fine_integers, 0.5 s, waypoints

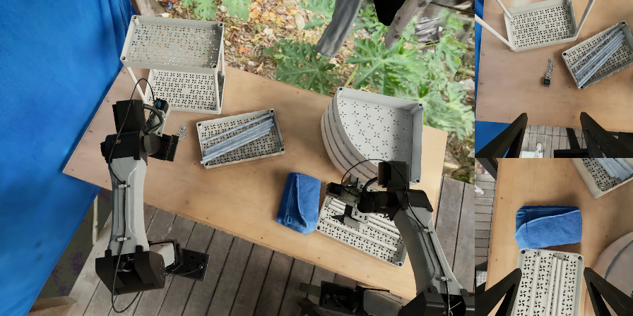R 262 -167 115, 8 49 -87, 100 -9 4, 91. L 300 363 209, 43 -1 -90, -6 -100 -2, 78. Camera 20 89 1021, 32 7 -94, 21 -98 1
26178,-16745,11513,-20295,-18830,-5786,9144,30012,36300,20899,-30560,971,-6949,7786

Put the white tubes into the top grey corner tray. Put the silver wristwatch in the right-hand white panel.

24012,-28083,7423,-22302,-17442,-4656,9220,32896,39092,8054,-31098,3216,-6572,7762
